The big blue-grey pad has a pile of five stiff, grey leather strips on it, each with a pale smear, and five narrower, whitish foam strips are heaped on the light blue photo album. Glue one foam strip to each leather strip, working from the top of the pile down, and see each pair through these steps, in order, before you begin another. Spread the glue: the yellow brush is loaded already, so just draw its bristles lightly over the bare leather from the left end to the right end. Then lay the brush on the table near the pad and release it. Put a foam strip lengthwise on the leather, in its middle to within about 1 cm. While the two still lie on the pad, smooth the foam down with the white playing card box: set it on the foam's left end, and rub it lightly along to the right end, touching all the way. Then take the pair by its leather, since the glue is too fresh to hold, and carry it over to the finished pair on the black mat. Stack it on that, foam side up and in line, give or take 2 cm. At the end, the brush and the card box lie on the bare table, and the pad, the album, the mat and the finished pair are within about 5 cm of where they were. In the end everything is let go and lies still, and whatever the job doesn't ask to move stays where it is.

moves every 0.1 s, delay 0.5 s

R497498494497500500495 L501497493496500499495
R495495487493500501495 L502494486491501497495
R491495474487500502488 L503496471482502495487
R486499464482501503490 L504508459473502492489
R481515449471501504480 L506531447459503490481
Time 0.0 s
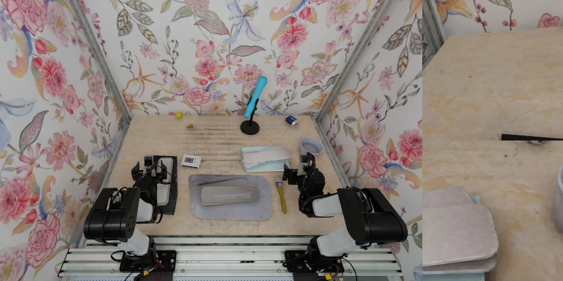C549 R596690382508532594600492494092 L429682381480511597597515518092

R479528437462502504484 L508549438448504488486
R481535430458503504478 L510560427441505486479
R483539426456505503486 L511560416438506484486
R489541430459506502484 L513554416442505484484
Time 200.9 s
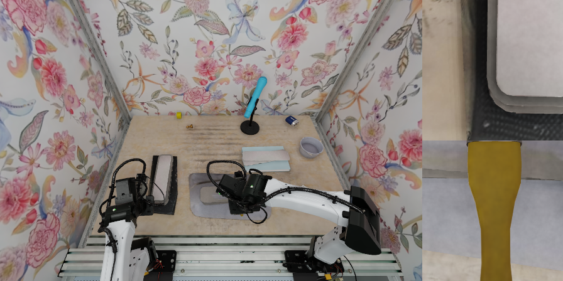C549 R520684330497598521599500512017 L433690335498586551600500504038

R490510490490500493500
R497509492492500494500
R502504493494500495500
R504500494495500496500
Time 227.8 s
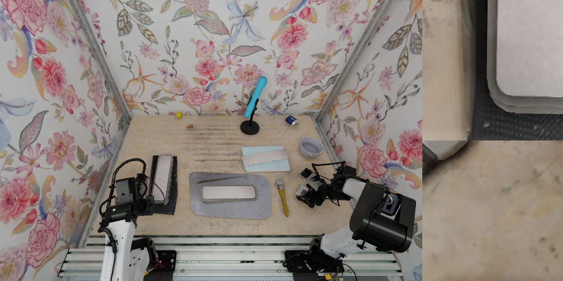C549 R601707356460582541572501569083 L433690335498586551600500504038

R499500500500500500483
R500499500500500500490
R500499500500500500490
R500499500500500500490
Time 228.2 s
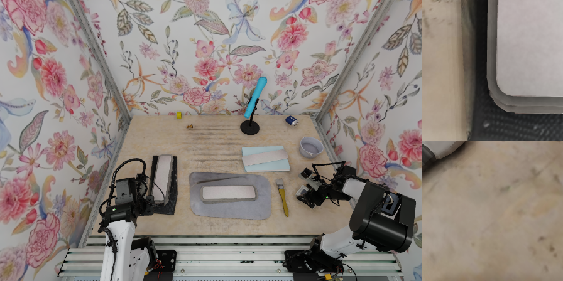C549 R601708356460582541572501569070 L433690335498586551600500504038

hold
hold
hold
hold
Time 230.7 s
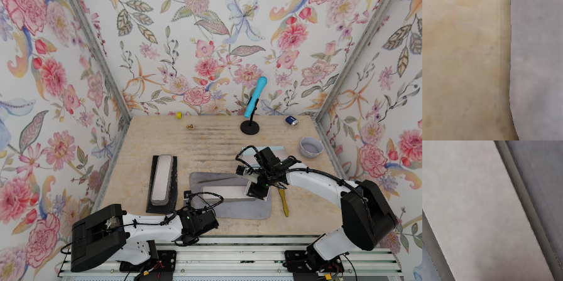C549 R533696355465593515537499593064 L475709331489577563599502515038

R457509507500497495490 L489507497499499505500
R477517505500499496490 L488507496498500505500
R490522505 L488507496498500505500
R498519506 L488507496498500506500
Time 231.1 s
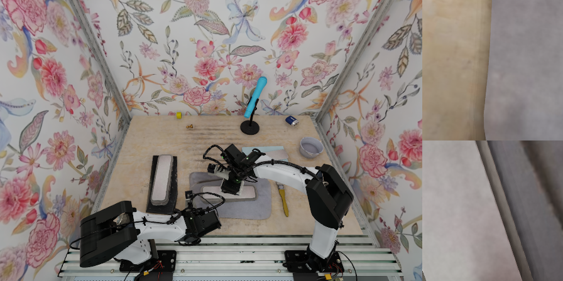C549 R507696359467594513528497596064 L478710334491574567598496517038

R498516507 L490507496498500505500
R498512508 L489507496498500505500
R498508508 L490506496498500505500
R498505508 L490507496497500505500
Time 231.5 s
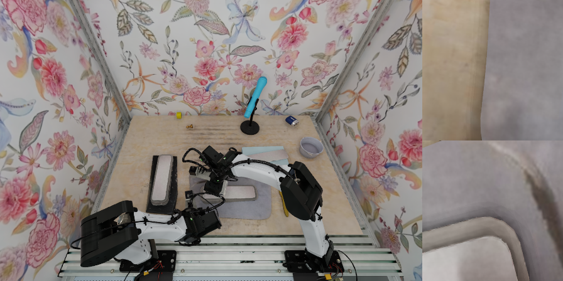C549 R495701359471595510523497597064 L478710334491573568598495517038

R499505507 L489506495497500505500
R499505507 L489506495497500505500
R499505507 L490506495497500505500
R499505506 L490506495497500505500
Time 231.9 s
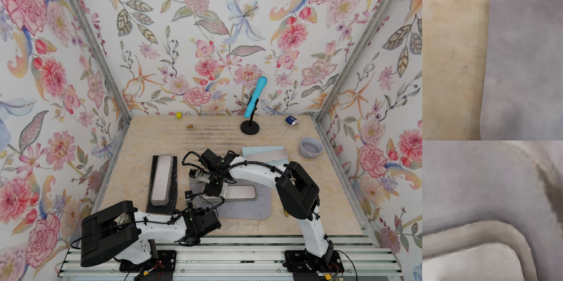C549 R496703359471595510524497597064 L478710334492572568598495517038

R500505505 L490506495497500505500
R500505504 L490506495497500505500
R500504504 L490506495497500505500
R501504503 L490506495497500505500
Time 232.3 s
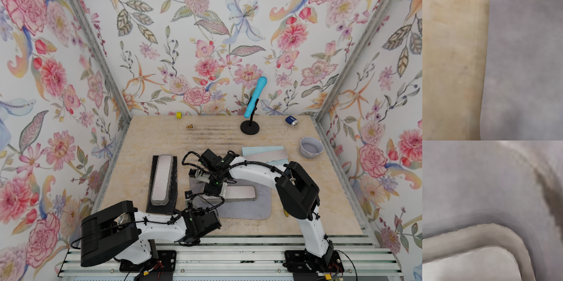C549 R495703359471595511524497597064 L478710334492572568598495517038

R501504503 L490506495497500505500
R505504502 L490506495497500505500
R509504502 L490506495497500505500
R519504502 L490506496497500505500
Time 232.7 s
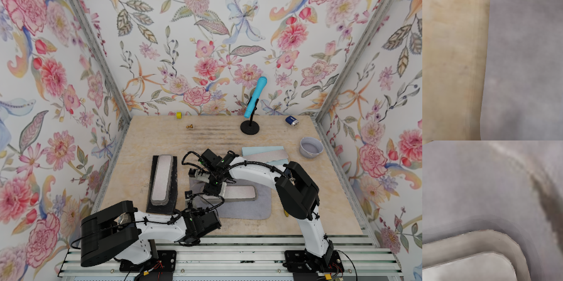C549 R495704360470595511524496597064 L478710334492572568598495518038

R528502501 L490506495497500506500
R540501500501501497490 L490506495497500505500
R550501500501501495490 L490506495497500505500
R559500498500500492490 L490506495497500505500
R561501495499499491490 L490506495497500505500
R559501492498498492490 L490506495497500505500
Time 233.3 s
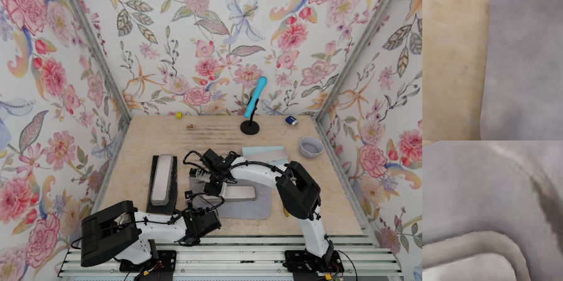C549 R495704360465593511524498597064 L478710334492572568598495518038

R558501489498497492490 L490506495497500505500
R557501487498496492490 L490506495497500505500
R556502486498496492490 L490506495497500505500
R556502485497496492490 L490506495497500505500
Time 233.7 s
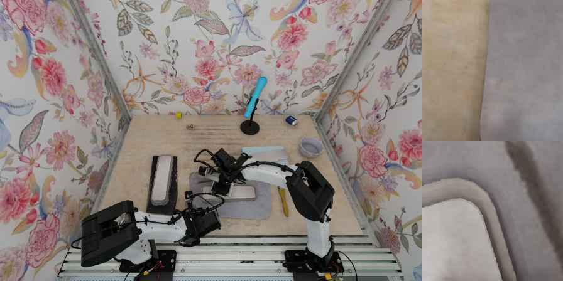C549 R506704362463592514528496596064 L478710334491572569598495518038

R556502485497496492490 L490506495497500505500
R556502484496496492490 L490506495497500505500
R555502483496496493490 L490506496497500505500
R553502482496495493490 L490506495497500505500
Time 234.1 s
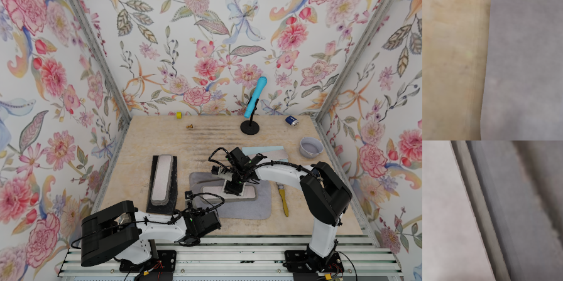C549 R519704362464592515529495596064 L478710334491572569598495518038

R548502481496495493490 L490506495497500505500
R541502481496495493490 L491506495497501505500
R536502481496495493490 L490506496497500506500
R532502480495496493490 L490506495497500506500
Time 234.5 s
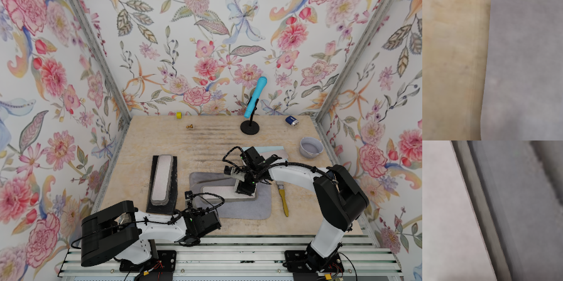C549 R532704362464592516529495595064 L478710334491572569598495518038

R530502480495496493490 L490506495497500506500
R527503480495496493490 L491506495496501505500
R526503480495497493490 L491506495496501505500
R525503480494497492490 L491506495496501505500
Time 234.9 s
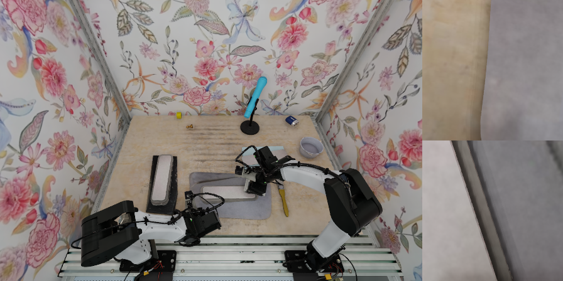C549 R542704362464592517529494596064 L478710334491572569598495518038

R525503480494497492490 L491506495496501505500
R525503480494497492490 L491506495496501505500
R524503480494498492490 L491506495496501505500
R521503480494498493490 L491506495496501505500
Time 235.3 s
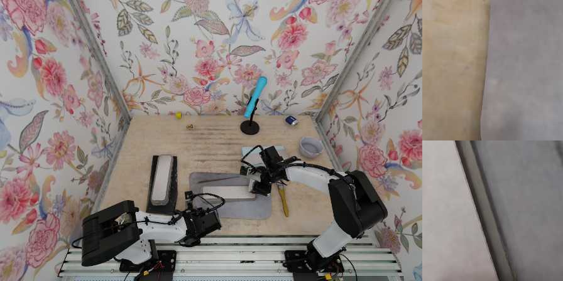C549 R546704362463591517528493596064 L478710334491572569598495518038

R518503480495498493490 L491506495496501505500
R517503480495498493490 L491506495496501505500
R517503480495498493490 L491506495496501505500
R500500500500500500490 L491506495496501505500
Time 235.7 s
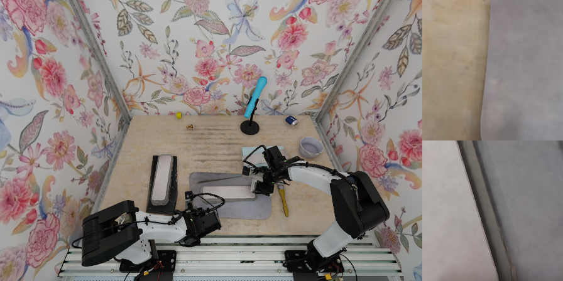C549 R548704362463592517527493596064 L478710334491572569598495518038

R500500500 L491506495496501505500
L491506495496501505500
L491506495496501505500
L491506495496501505500
